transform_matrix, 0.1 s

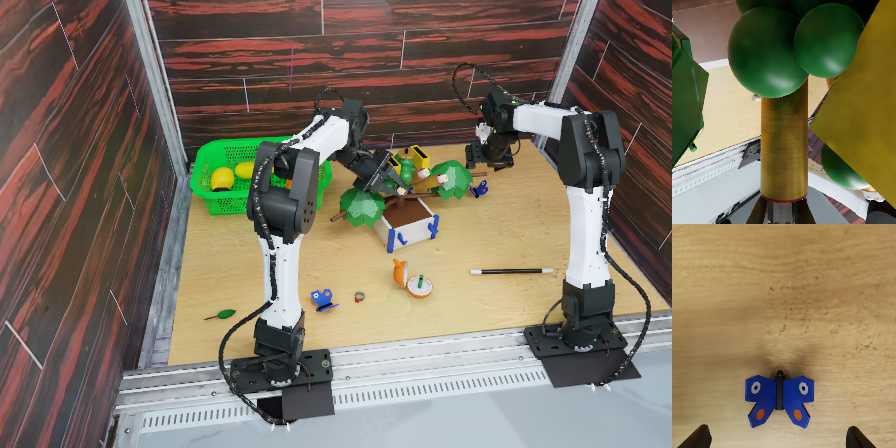R 498 -270 92, 41 -3 -91, -8 -100 0, 76. L 296 21 206, -11 -76 -64, 43 -62 66, 18. Camera -462 256 835, 72 -9 -68, -12 -99 0
right matrix: 0.910 -0.083 0.406 0.498 -0.077 -0.997 -0.030 -0.270 0.407 -0.004 -0.914 0.092; gripper: 0.076
left matrix: 0.895 0.431 -0.112 0.296 0.203 -0.619 -0.759 0.021 -0.396 0.657 -0.641 0.206; gripper: 0.018

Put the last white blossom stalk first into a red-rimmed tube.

right matrix: 0.910 -0.082 0.407 0.498 -0.076 -0.997 -0.030 -0.270 0.408 -0.004 -0.913 0.092
left matrix: 0.898 0.426 -0.114 0.298 0.196 -0.618 -0.761 0.019 -0.394 0.661 -0.638 0.206; gripper: 0.005
